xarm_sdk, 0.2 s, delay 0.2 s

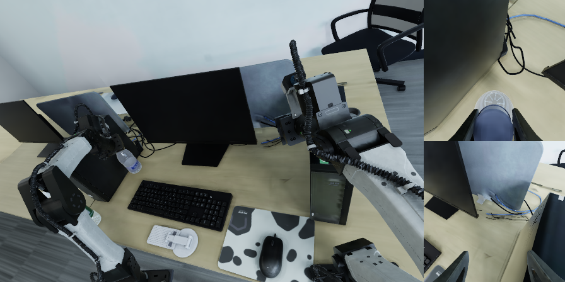R 290 -239 307, 83 20 -51, 24 -97 0, 67. L 469 462 183, 58 27 -77, 42 -91 0, 37. Camera -148 -180 710, 70 26 -67, 5 -95 -32
right.set_servo_cartesian([289.6, -239.5, 307.2, 179.5, -59.2, 14.2])
right.set_gripper_position(601)
left.set_servo_cartesian([468.9, 462.3, 183.5, -179.7, -39.4, 24.5])
left.set_gripper_position(338)

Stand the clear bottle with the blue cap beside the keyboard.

right.set_servo_cartesian([289.6, -239.5, 307.2, 179.5, -59.1, 14.4])
right.set_gripper_position(600)
left.set_servo_cartesian([436.6, 471.0, 244.2, -180.2, -42.6, 25.3])
left.set_gripper_position(0)
